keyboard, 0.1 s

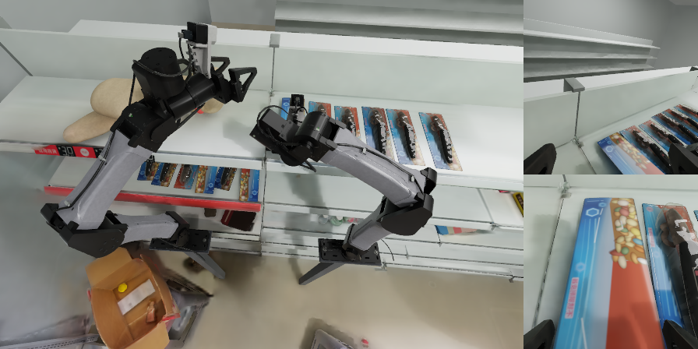R 91 506 427, 11 62 78, 99 -3 -11, 90. L -52 328 480, 70 1 72, 71 -20 -68, 91. Camera 842, 1 86 51, 100 -1 0

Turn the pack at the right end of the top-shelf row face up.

-
